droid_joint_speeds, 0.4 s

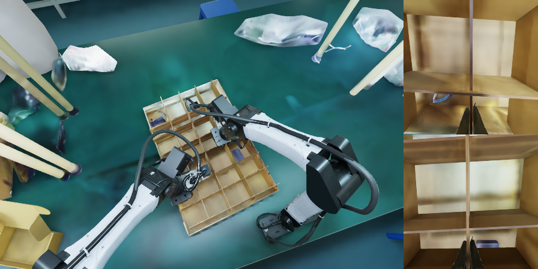R joints 19 98 68 -45 5 16, 348 -203 89, 28 2 -96, 5 -100 0, 3. L joints -52 105 78 -50 10 32, 217 -11 88, 0 -28 -96, -100 -8 2, 3. Camera 68 -15 819, 39 -15 -91, -36 -93 0

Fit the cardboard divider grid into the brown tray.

[-0.01, 0.01, 0.02, -0.01, 0.00, -0.01, 1.00, 0.00, 0.00, 0.00, 0.00, 0.00, 0.00, 1.00]
